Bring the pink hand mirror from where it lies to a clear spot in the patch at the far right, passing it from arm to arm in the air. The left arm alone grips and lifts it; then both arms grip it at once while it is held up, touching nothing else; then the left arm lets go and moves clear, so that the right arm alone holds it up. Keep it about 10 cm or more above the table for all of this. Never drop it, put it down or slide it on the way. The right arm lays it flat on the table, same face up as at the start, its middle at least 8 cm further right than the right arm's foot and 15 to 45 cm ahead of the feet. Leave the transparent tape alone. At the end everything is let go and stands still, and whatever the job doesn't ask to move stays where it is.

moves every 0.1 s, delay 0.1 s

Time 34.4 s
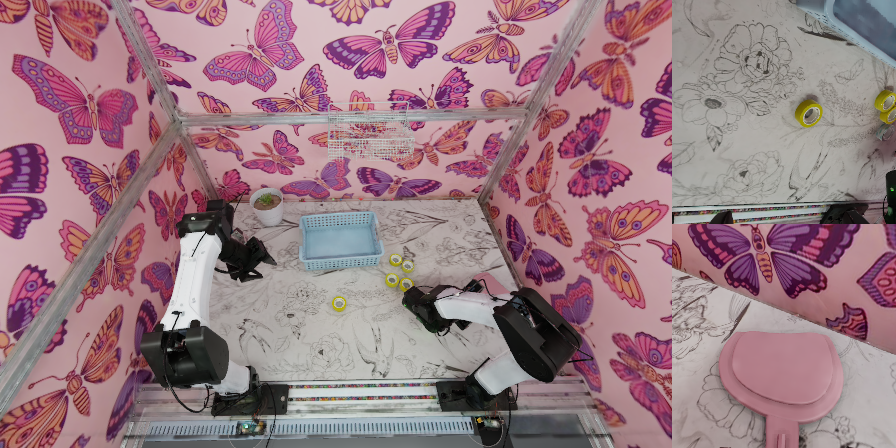C551 R603700337583531546550493414053 L454669348544588515574454549051

hold
hold
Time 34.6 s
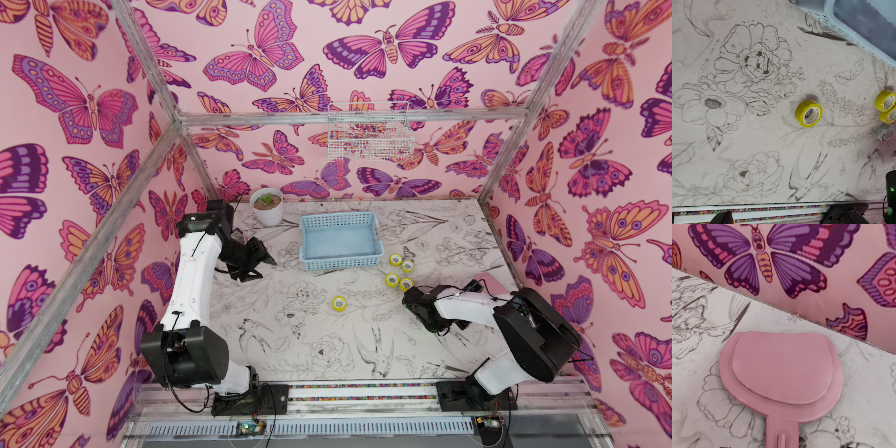C551 R603700337583531546550494414053 L454669348544588515574454549051

hold
hold
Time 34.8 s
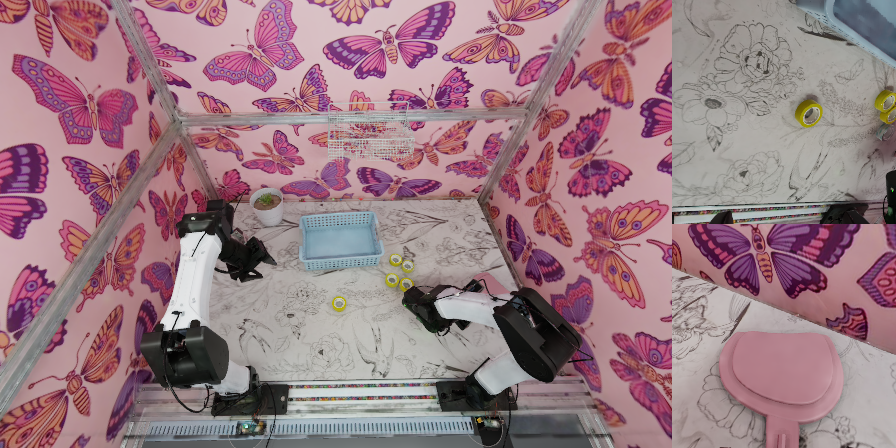C551 R603700337583531546550494414053 L454669348544588515574454549051

hold
hold
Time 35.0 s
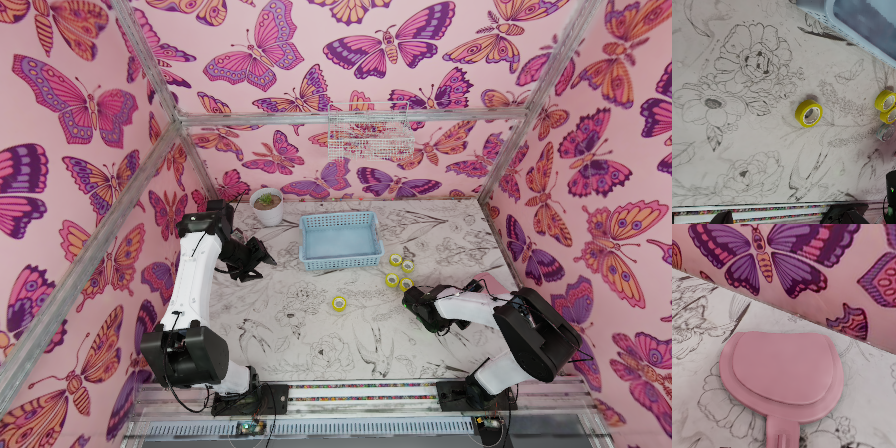C551 R603700337583531546550494414053 L454669348544588515574454549051

hold
hold
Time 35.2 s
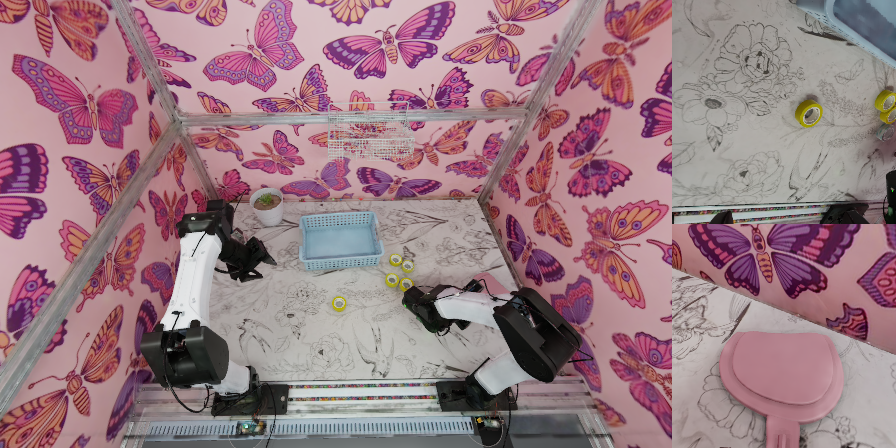C551 R603700337583531546550494414053 L454669348544588515574454549051

hold
hold
